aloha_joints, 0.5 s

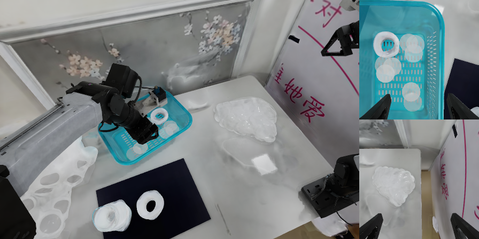R joints -13 75 98 -83 -7 -10, 274 -448 329, 52 0 -86, -1 -100 -1, 95. L joints -38 113 94 -49 14 31, 343 86 130, 14 -42 -90, -95 -32 0, 75. Camera -12 114 655, 54 -20 -82, -35 -94 0
[-0.661, 1.977, 1.645, -0.849, 0.243, 0.533, 0.79, -0.233, 1.313, 1.718, -1.447, -0.119, -0.182, 1.00]

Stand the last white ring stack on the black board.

[-0.610, 2.258, 2.034, -1.000, 0.266, 0.593, 0.74, -0.233, 1.313, 1.718, -1.447, -0.119, -0.182, 1.00]
